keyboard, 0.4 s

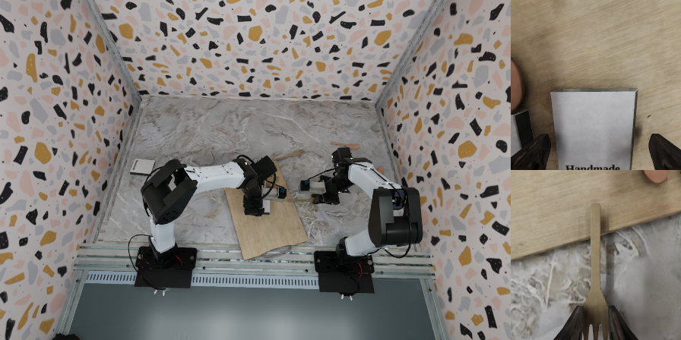R 239 916 405, -42 91 -3, -2 2 100, 25. L 28 922 387, 24 97 -3, -3 -2 -100, 85. Camera 960, 1 87 50, 100 -2 0

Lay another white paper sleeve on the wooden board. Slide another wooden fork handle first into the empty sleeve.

R> x14 L> a8 r26 k8 q12 l12 x61
